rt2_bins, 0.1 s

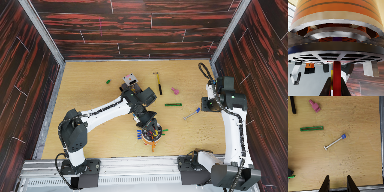R 237 -338 229, 38 -2 -93, -7 -100 -1, 26. L 134 -83 172, -47 -54 -70, 76 -65 -1, 14. Camera -108 -8 936, 50 -3 -86, -3 -100 1

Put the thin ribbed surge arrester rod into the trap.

0 128 128 128 128 128 128 184 128 128 128 128 128 128 255
